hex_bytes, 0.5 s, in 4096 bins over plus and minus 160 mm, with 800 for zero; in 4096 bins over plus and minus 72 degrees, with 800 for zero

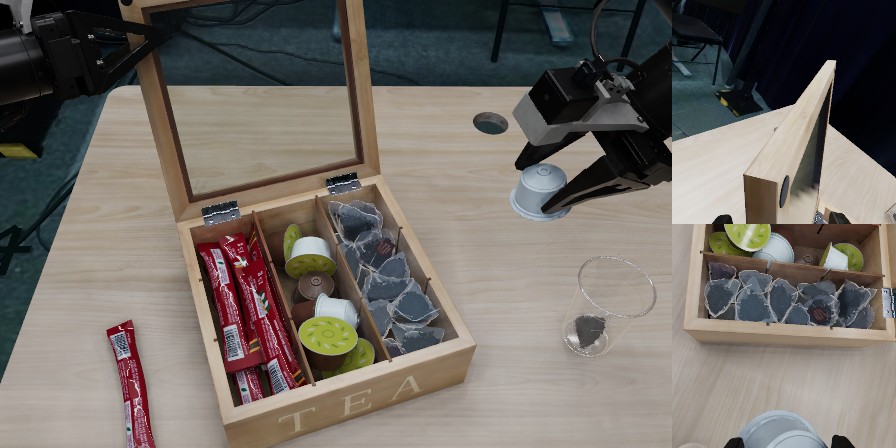R 182 366 373, -61 80 -3, -33 -22 92, 43. L -178 312 499, 81 9 58, 56 -44 -71, 47. Camera 552, 1 75 66, 100 -1 0

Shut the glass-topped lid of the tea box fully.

8008008008008008009547F08657DD80D7F684CA6A
